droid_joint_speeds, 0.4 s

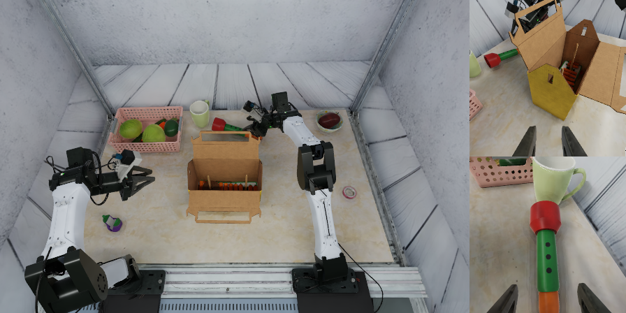R joints 11 146 125 -27 -43 -46, 588 -76 94, 35 76 -55, 93 -34 12, 56. L joints 19 69 58 -62 64 69, 259 232 247, 41 -80 -43, -88 -47 3, 26. Camera -140 -36 950, 55 1 -83, 0 -100 -2

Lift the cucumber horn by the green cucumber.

[-0.01, 0.10, 0.04, 0.07, -0.03, -0.03, 0.40, 0.00, 0.00, 0.00, 0.00, 0.00, 0.00, 0.72]
